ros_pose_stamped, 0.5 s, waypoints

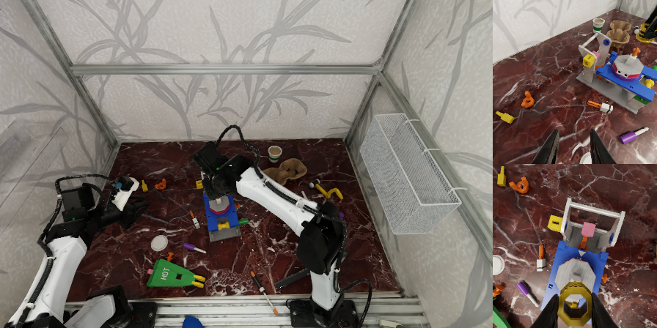R 334 21 208, 43 24 -87, 46 -89 -1, 32. L 285 251 202, 66 -56 -50, -65 -76 0, 31. Camera -121 -72 892, 63 0 -78, -1 -100 0
right_pose: {position: {x: 0.3337, y: 0.0208, z: 0.2081}, orientation: {x: -0.941, y: -0.228, z: -0.242, w: 0.067}}
right_gripper: {position: 0.0319}
left_pose: {position: {x: 0.2852, y: 0.2514, z: 0.2022}, orientation: {x: 0.813, y: -0.299, z: 0.468, w: 0.173}}
left_gripper: {position: 0.0311}

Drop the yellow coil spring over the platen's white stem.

right_pose: {position: {x: 0.3327, y: 0.0220, z: 0.2030}, orientation: {x: -0.939, y: -0.234, z: -0.243, w: 0.062}}
right_gripper: {position: 0.0000}
left_pose: {position: {x: 0.2852, y: 0.2512, z: 0.2020}, orientation: {x: 0.813, y: -0.299, z: 0.468, w: 0.173}}
left_gripper: {position: 0.0316}
